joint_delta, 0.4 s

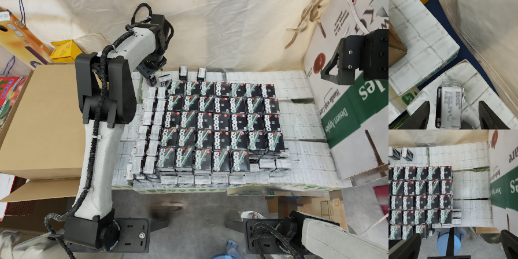R joints -13 77 98 -84 -6 -11, 275 -278 392, 46 -1 -89, -2 -100 0, 94. L joints -10 154 135 -55 -25 -58, 576 197 84, 33 37 -87, 78 -63 2, 58. Camera 44 3 642, 43 1 -90, 1 -100 -1

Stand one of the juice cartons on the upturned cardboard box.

L499526492510502493501
